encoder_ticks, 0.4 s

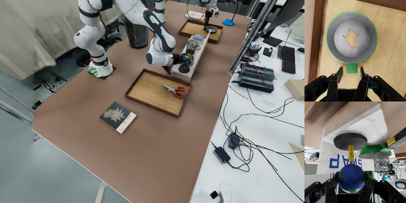R joints 4 23 11 -122 115 139 33, 630 -240 167, 48 78 -40, -85 52 -1, 64. L joints -9 25 12 -123 -9 146 -6, 569 565 50, 0 0 -100, 26 -97 0, 47. Camera 839 -1129 866, -29 49 -82, 87 49 -1
2097,2310,2174,662,3351,3626,2422,64,1943,2330,2185,649,1950,3715,1984,47

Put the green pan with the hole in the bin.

2096,2319,2174,664,3357,3623,2412,24,1948,2350,2178,653,1942,3731,1990,48
